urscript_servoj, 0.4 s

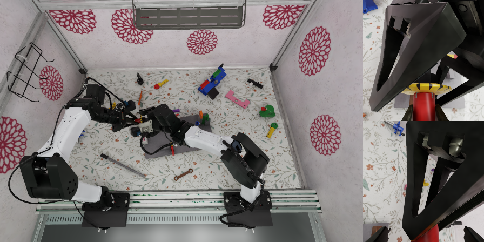R joints 51 110 71 15 -14 -60, 318 153 182, 38 84 -39, 66 5 75, 72. L joints -2 91 72 -59 47 71, 308 170 190, 11 -73 -67, -98 -19 4, 21. Camera -42 -35 905, 44 1 -90, -1 -100 -2
servoj([0.8842, 1.9209, 1.2447, 0.2611, -0.2399, -1.0458]) # right
rq_move(55) # right
servoj([-0.0310, 1.5881, 1.2509, -1.0312, 0.8171, 1.2375]) # left
rq_move(198) # left

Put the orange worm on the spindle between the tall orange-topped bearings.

servoj([0.8417, 1.6971, 1.0801, 0.1175, -0.2656, -1.0599]) # right
rq_move(53) # right
servoj([-0.0332, 1.5895, 1.2568, -1.0259, 0.7518, 1.2575]) # left
rq_move(255) # left
